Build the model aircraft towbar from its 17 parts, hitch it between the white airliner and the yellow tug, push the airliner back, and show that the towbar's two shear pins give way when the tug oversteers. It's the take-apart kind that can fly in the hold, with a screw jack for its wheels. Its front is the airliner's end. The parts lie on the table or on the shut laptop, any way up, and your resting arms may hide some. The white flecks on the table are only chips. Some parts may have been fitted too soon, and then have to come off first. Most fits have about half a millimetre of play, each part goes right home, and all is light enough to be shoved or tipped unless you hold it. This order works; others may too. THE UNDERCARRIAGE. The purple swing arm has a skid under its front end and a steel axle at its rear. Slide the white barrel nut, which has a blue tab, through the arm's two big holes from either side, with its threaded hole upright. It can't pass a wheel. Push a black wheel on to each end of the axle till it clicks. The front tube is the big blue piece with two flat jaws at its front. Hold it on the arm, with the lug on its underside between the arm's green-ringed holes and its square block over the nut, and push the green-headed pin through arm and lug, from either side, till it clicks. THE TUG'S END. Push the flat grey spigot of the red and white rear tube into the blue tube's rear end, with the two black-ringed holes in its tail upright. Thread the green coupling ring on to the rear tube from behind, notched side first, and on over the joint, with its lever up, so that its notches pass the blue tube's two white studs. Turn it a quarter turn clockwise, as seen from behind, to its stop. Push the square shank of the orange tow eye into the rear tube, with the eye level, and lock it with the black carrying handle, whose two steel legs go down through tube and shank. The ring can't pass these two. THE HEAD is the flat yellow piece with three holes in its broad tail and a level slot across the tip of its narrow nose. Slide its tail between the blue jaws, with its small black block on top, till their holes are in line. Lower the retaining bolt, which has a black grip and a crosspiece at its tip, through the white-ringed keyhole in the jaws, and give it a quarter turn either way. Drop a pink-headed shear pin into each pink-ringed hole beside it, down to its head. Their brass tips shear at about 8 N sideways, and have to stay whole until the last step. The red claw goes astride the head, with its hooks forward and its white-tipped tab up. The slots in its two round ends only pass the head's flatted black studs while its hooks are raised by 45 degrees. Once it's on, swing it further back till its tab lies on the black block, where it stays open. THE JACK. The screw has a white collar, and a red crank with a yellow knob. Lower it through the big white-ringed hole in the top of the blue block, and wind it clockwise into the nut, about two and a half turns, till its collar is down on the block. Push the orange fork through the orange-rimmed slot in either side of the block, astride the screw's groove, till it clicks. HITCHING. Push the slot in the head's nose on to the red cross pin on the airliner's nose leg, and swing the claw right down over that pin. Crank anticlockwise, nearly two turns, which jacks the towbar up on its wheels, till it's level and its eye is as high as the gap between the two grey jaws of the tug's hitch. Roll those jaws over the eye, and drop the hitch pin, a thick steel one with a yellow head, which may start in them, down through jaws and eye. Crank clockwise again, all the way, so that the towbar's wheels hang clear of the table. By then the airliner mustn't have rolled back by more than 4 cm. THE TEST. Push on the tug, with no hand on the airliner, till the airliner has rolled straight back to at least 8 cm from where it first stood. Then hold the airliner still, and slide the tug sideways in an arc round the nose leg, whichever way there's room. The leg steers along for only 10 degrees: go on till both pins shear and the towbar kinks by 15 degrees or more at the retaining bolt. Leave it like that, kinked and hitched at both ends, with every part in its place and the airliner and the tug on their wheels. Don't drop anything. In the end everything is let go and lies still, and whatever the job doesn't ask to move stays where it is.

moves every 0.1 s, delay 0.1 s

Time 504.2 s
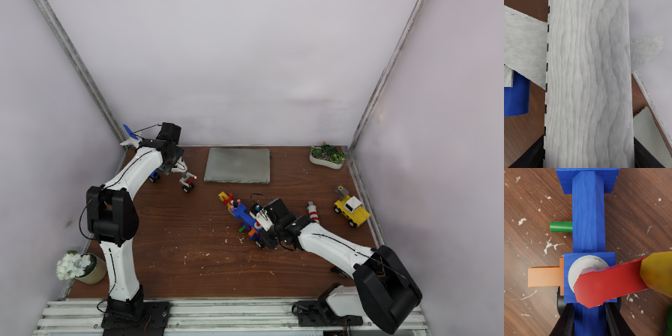C551 R513709340465587534569499572028 L418687409471580553549465580070

L519497489498497499500
L517497490498497499500
L516498491
L515498492
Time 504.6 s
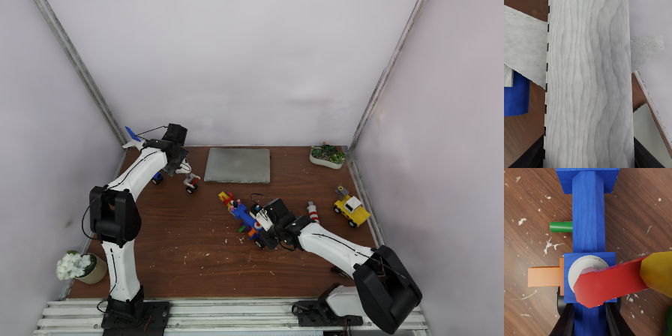C551 R513709340465587534569499572028 L422687408470580552547465581070

L515499493
L513499494
L511499495
L509499495
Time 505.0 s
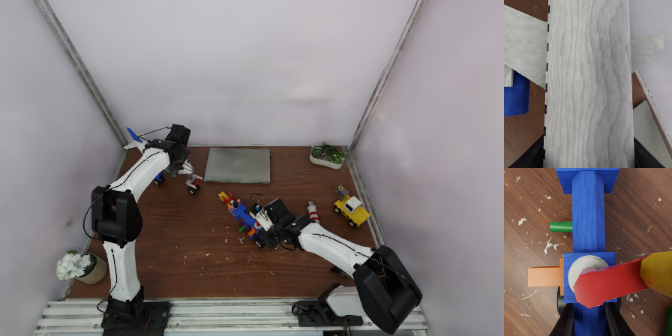C551 R513709340465587534569499572028 L424687407470580552546465581070

L508499496
L507499496
L505499497
L503499497
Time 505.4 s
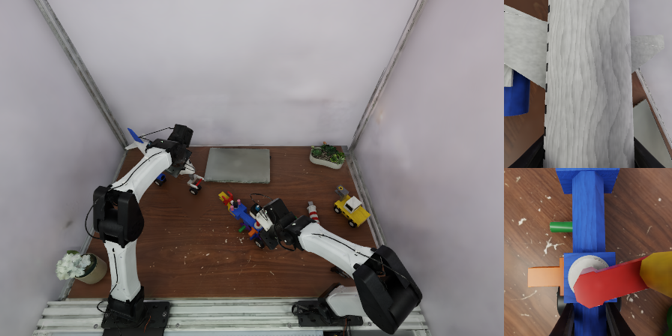C551 R513709340465587534569499572028 L426687406469580551545465582070

L501499498
hold
hold
hold
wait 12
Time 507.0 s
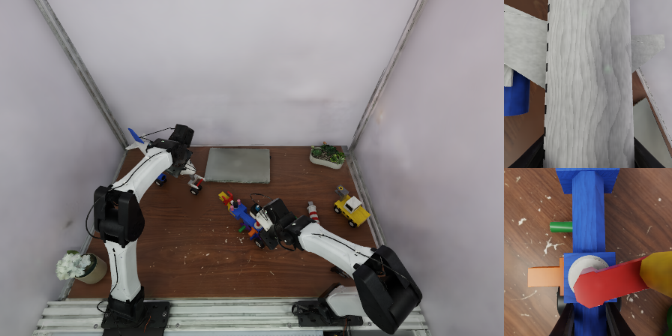C551 R513709340465587534569499572028 L426687406470581551545465582070

R500500500500500500518 L500499500500499500524
R500500500500500500518 L500499500501499500524
R500500500500500501514 L498498501502498501514
L495498503503497501500
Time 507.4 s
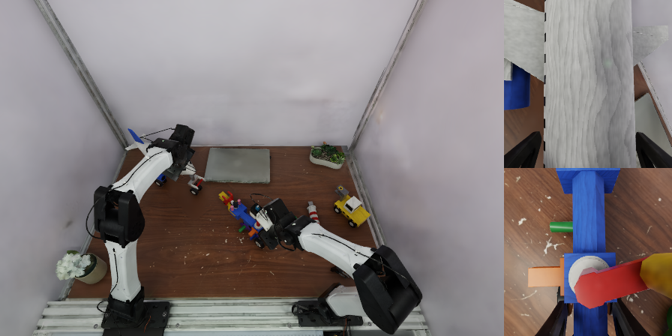C551 R513709340465587534569499572044 L427687405472582549547467582093

L494498503503497502500
L495498503503497501500
R509492492498501498500 L498489493500497502500
R518484484495501496500 L501481481498497503500
R528478493493507495500 L507472473497498502500
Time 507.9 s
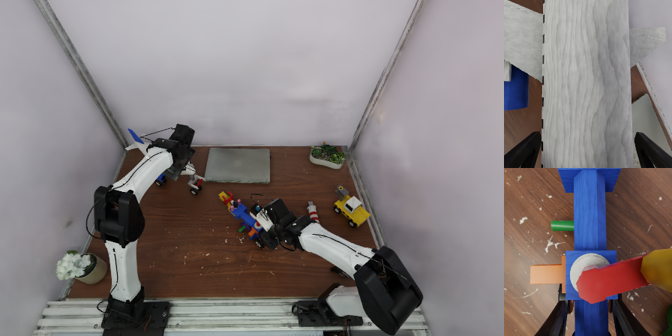C551 R514708339465588533569500572044 L427687405471582549547467582093

R534476507492512494500 L513463471498499500500
R526484510493510494500 L508465478
R523493509492509494500 L516476480497500497500
R523501510491510493500 L525489480493502496500
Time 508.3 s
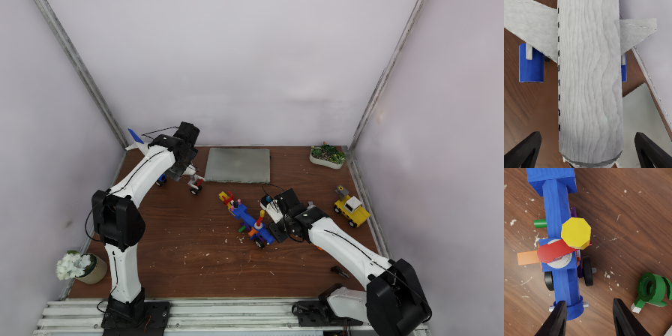C551 R522700342471590534577501564044 L432679399472583548548469582093

R525501515491511493500 L534497480490505494500
R528498519492513493500 L543508480487507493500
R529498518492513493500 L544520479484507493500
R530500516492513493500 L542526479483506494500
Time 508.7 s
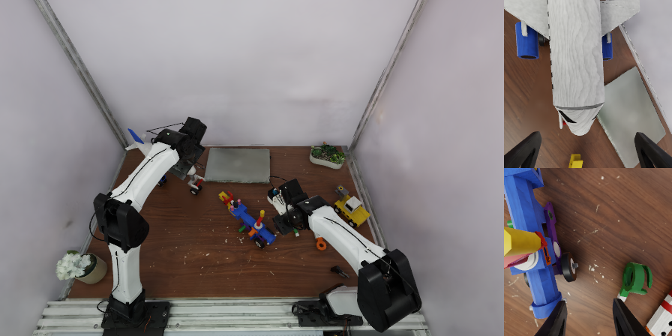C551 R530699348480594529584502554044 L445674394480586546552469580093

R531504515491513494500 L541525477483506494500
R532506514491514494500 L541523476483506494500
R531507514491513494500 L539521475484505494500
R532509513491513494505 L538524473484505495491
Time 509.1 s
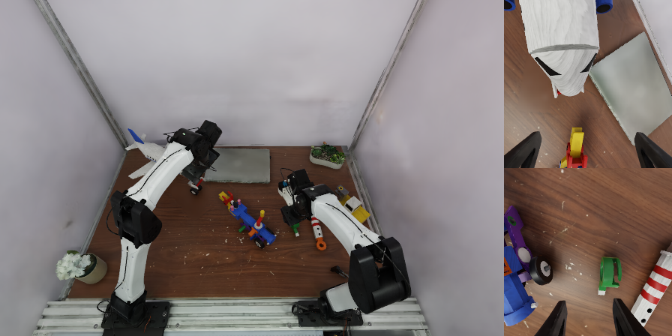C551 R537700353486596524590502543044 L456678390488591539556474579093

R534511513490513495505 L537526471484505495491
R534512511491513495500 L535527472484504495495
R535515509490513495500 L535528471484504496495
R535516507490513495500 L534529470484504496495
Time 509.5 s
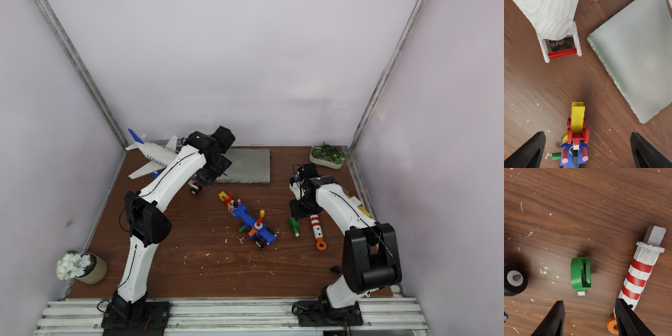C551 R547703357492598518595502530049 L468683384495595529561480577083

R535517507490513495500 L532529470484504497500
R535518505490513496500 L531529468484503497500
R535518504490513496500 L529529468484503497500
R533517503490512497500 L526528468485502498500
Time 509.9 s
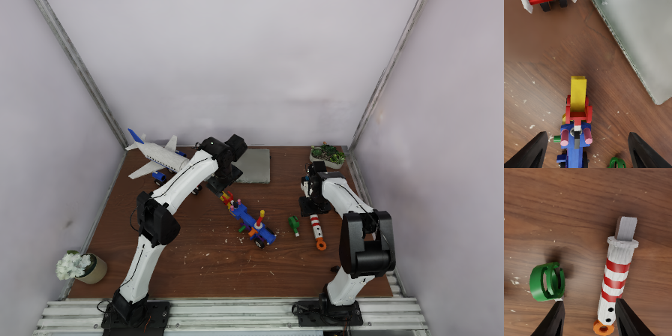C551 R557708360496599511599502516049 L479689377500598519565485575080

R525513502492509497500 L519524473487501499500
R514508499494505497500 L514524475487501501500
R507504497496502498500 L510525477488500502500
R504503497497501498500 L508525478488500502500
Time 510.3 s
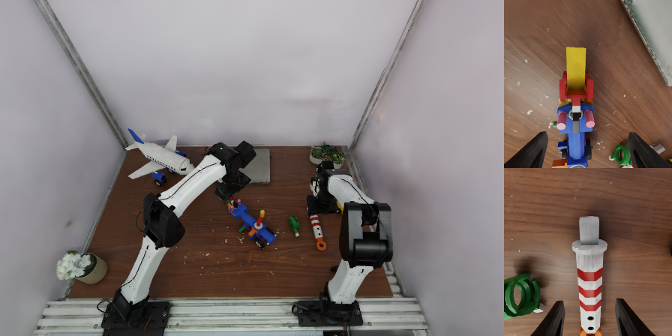C551 R564711362499600506600501507049 L486692371503599513567488573080

R504502498497501498500 L508522479489500502500
R503502498497501498500 L507520482490500502500
R503502498497501498500 L505520483490500502500
R503503498497501499500 L504519484491499503500
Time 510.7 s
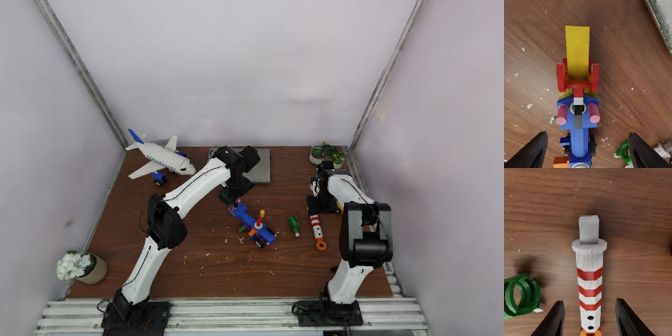C551 R565711362499600506600501507049 L489696367504600508569492572080

R502503498 L504517484491499503500
R502502498 L504517484491499503500
L502516485491500503500
L501513488492499502500
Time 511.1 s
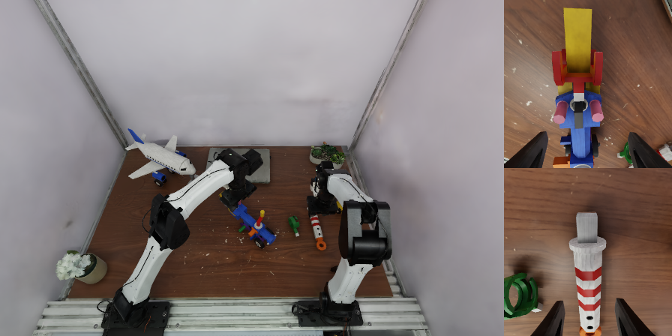C551 R565712361499600504600500507049 L491698365503600506570494572080

L499510490494499502500
L499509491494499502500
L499509491494499502500
L499509491494499502500
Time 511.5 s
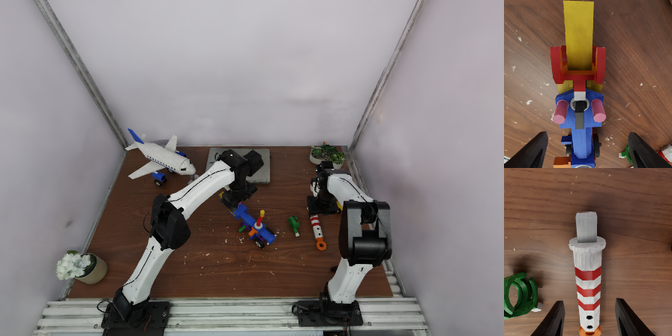C551 R565712361500600504600500507049 L491698365503600505570495572080

L499508492495499502500
L499505494496499501500
L499502496
hold
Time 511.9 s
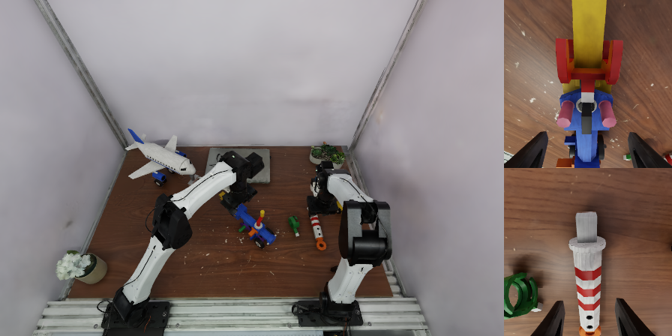C551 R565712361500600504600500507049 L491700363501600500569499572080

hold
hold
hold
R499508504501499499500 L501508503501501499500
R498515506502499499500 L502514506
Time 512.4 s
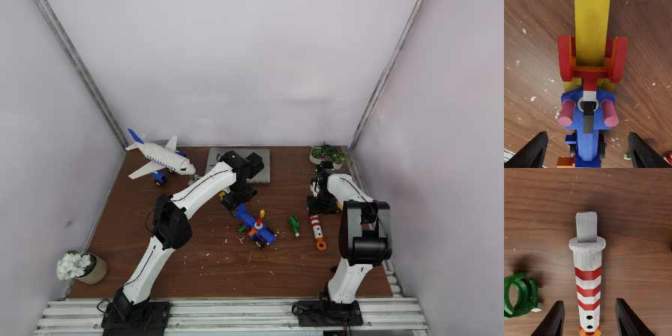C551 R565712361500600503600500507049 L491701362501600499569500572080

R498516507 L503515507502502498500
R498518503 L504512507503502497500
R498518500 L503512505502502498500
R498517498 L503508505502503498500
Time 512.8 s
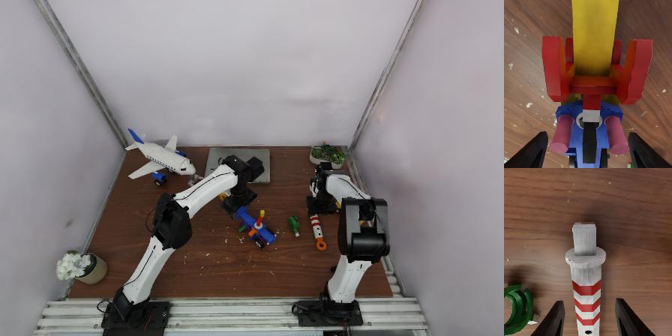C551 R565716363500600505600500507049 L491707362500600497569502572080

R498516498 L504503506503503497500
R497512498 L502503505502503498500
R497512496499499500500 L500504502501502499500
R497512494 L500503502
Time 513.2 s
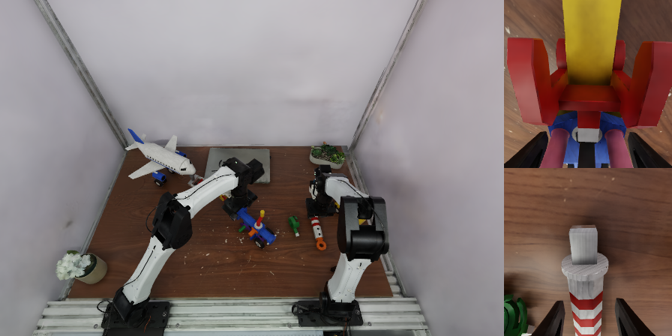C551 R565719363500600505600500507049 L491709362501600498570501572080

R497514493497499500500 L498505501
R497512493497499500500 L499503501
R497510494 L500499503502502498500
R497506495 L502493504503502497500
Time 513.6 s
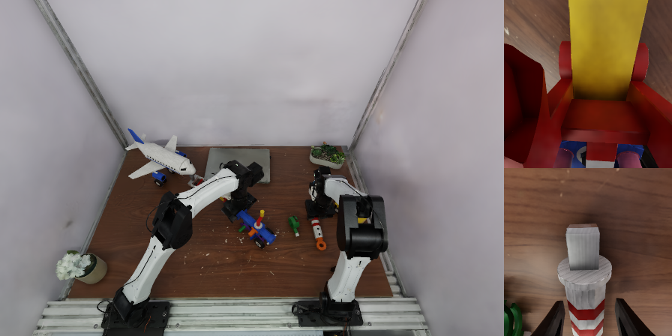C551 R565721362500600503600500507049 L490712361498600496570504572080

R497505495 L502493504502502497500
R497505495 L502493504502502497500
R497505495 L502493504502502497500
R497504496 L502493504502502497500
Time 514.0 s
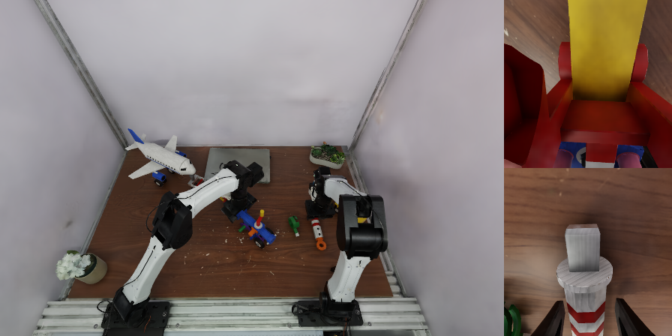C551 R565722362500600503600500507049 L490712361498600496570504571080

R498502497499499500465 L502493503502501498460
R499501499500500500465 L501494502502500498460
R500500500500500500481 L499495501501500499479
R500500500500500500487 L499495501501500500487
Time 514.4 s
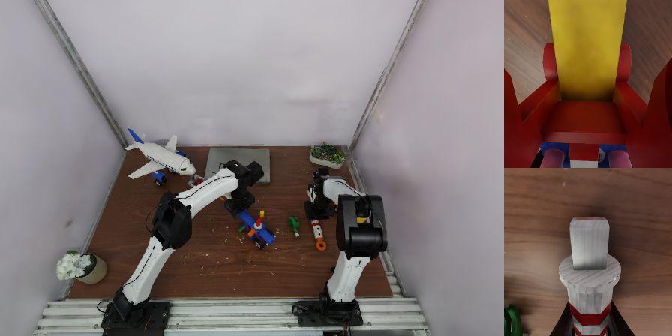C551 R565722361500600502600500507027 L491712362500600498571501570052

R500500500500500500487 L499495501501500500487
R500500500500500500487 L499495501501499500487
L499495501
L499495501
L499495500
L500495500
L499495500
L500495500
L500496500
L500496500
